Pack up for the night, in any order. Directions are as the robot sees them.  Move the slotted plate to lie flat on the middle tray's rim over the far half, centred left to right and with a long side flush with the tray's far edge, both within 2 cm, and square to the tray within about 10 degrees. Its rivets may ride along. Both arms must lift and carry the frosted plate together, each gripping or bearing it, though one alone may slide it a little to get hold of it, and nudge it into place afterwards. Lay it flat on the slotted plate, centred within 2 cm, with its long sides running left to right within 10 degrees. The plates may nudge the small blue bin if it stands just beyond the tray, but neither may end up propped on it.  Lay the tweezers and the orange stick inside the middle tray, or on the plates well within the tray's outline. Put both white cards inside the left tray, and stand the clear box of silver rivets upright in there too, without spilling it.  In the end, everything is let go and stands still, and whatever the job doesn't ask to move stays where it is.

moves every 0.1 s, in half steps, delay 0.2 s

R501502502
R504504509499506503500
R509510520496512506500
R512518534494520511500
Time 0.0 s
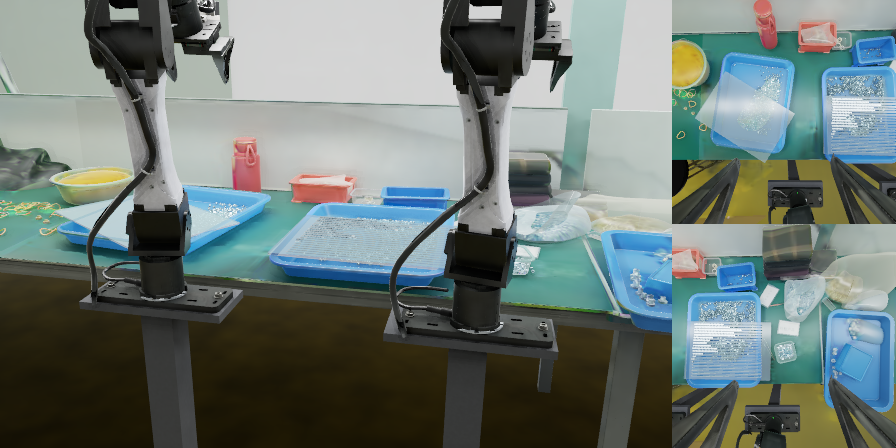C518 R575528513512588546597500475092 L440528541510588547597501477092

R515520546495528513500
R519520555496538515500
R523524564497546514500
R524532572496552515500
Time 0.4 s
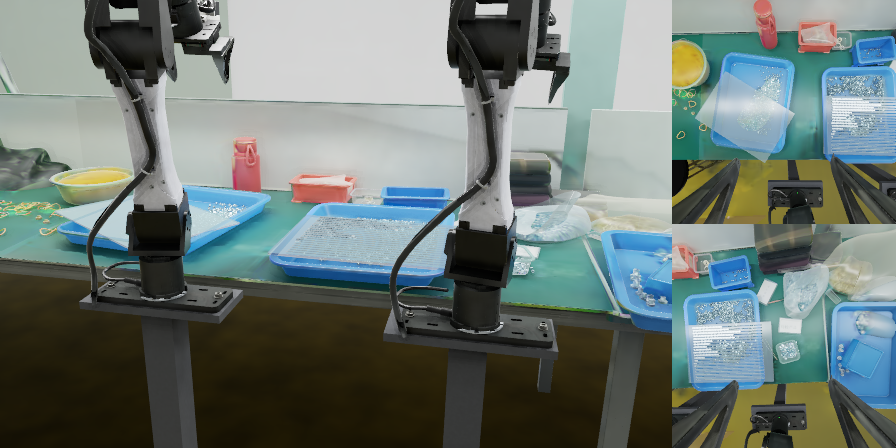C518 R577534520510592538593505464092 L440528541510588547597501477092

R524542577494558516500
R524550581494562516500
R521558585493566514500
R518566584492570512500
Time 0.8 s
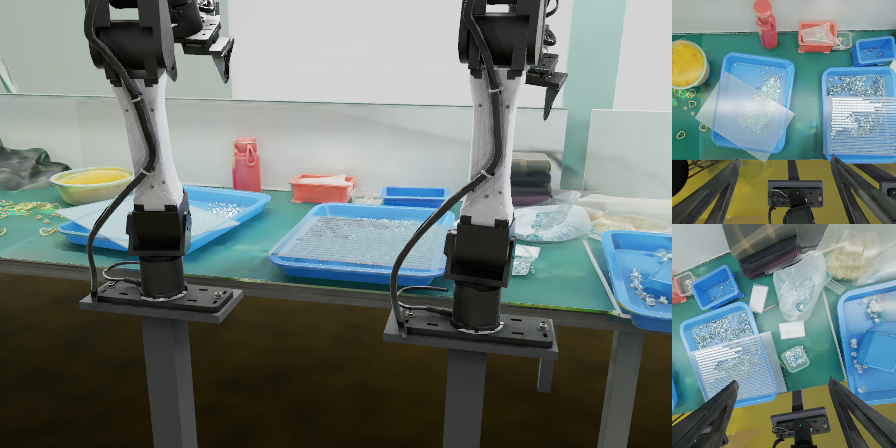C518 R579542531510595530583509444092 L440528541510588547597501477092

R516572582493572509500
R515578581494574507500
R511582578494574502500
R507586573494574501500
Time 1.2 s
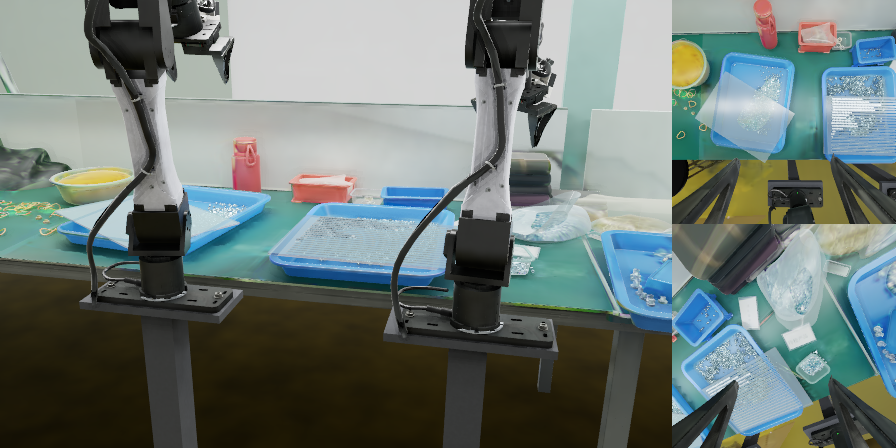C518 R581557544511598518561508421092 L440528541510588547597501477092

R505590567495572498500
R503588562498568494500
R501584554499564492500
R501578548500560489500
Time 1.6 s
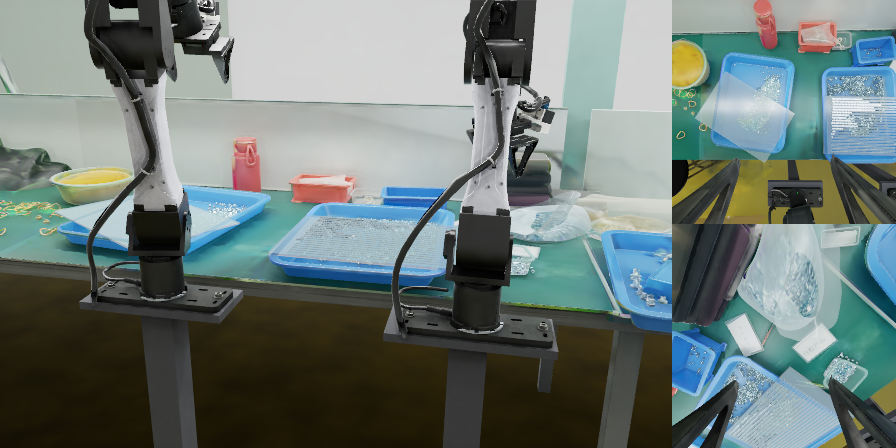C518 R580576555514599505530501404092 L440528541510588547597501477092

R501572543500554489500
R502564536502548488500
R502552530503542488500
R502536525504534489500
